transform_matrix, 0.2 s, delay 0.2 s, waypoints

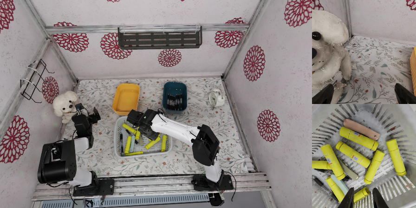R 244 12 125, 21 -4 -98, -55 -83 -9, 28. L 395 383 130, 91 27 -30, 29 -96 1, 92. Camera -113 1 951, 55 -3 -83, -4 -100 1
right matrix: 0.806 -0.552 0.213 0.244 -0.558 -0.829 -0.037 0.012 0.197 -0.089 -0.976 0.125; gripper: 0.028
left matrix: 0.287 0.290 0.913 0.395 0.101 -0.957 0.273 0.383 0.953 0.014 -0.304 0.130; gripper: 0.092

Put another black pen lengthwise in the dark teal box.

right matrix: 0.916 -0.353 0.190 0.237 -0.377 -0.920 0.105 0.054 0.137 -0.168 -0.976 0.134; gripper: 0.026
left matrix: 0.286 0.291 0.913 0.395 0.101 -0.957 0.274 0.383 0.953 0.014 -0.303 0.130
